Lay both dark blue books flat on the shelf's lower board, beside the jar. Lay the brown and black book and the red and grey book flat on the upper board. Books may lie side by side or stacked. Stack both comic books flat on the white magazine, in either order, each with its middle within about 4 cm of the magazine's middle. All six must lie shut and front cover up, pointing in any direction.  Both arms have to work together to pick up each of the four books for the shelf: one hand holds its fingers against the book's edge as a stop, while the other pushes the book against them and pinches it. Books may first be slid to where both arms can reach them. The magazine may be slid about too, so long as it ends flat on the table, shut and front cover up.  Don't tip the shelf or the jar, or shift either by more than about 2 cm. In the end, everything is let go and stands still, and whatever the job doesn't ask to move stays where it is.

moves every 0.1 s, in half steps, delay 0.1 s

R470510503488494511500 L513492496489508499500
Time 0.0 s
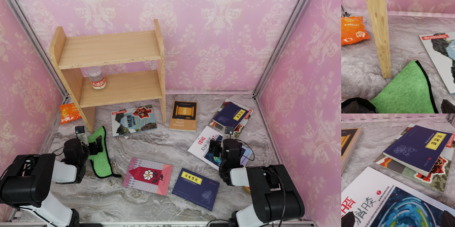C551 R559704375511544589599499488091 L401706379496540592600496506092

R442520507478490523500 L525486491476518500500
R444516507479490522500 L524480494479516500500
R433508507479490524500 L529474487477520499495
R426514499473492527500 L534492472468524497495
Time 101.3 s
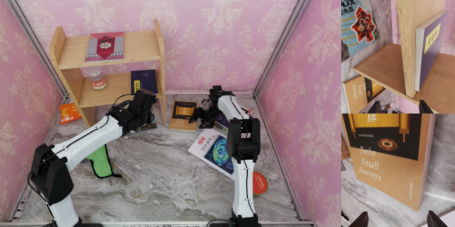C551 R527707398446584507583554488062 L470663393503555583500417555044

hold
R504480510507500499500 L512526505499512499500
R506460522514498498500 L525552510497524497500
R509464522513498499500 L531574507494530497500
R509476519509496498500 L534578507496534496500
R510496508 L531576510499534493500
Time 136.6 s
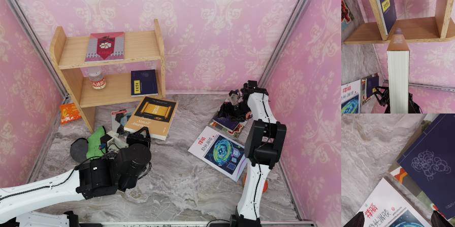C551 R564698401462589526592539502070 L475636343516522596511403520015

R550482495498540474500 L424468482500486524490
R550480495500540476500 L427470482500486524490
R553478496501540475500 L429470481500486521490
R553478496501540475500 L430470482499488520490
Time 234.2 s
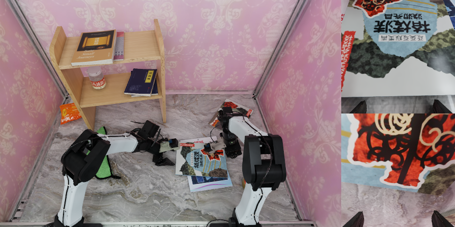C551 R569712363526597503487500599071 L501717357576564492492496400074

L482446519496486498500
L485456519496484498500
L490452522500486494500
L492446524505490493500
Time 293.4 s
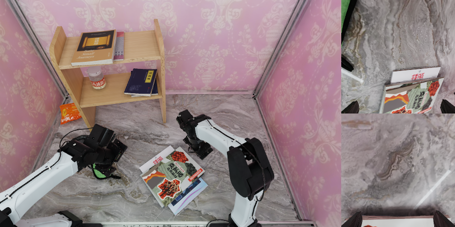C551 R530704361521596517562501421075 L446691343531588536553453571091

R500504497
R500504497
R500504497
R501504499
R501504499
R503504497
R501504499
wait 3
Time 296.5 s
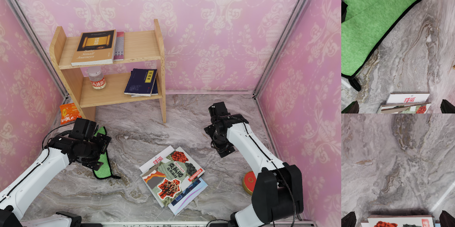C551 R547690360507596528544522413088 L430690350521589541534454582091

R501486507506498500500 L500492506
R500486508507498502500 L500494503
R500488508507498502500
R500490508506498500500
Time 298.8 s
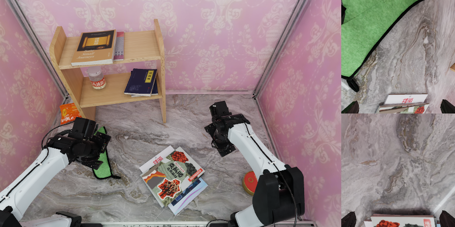C551 R548688361507595531545525414088 L429688351520588542534453582091

done
